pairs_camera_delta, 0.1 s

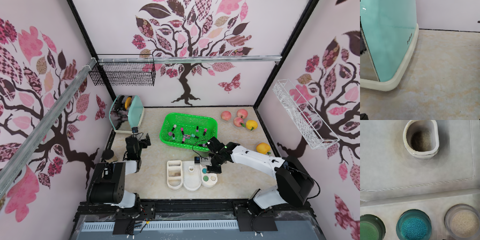R 161 280 836, -29 62 73, 6 -75 66, 37. L -255 100 925, -10 -51 85, 99 -9 6, 94. Camera 887, -1 -64 -76

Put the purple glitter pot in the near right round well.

R: position x=-26 y=-60 z=-19 rotation rx=+4.5 ry=+8.0 rz=+12.9 grip=-1 | L: position x=+0 y=+0 z=+0
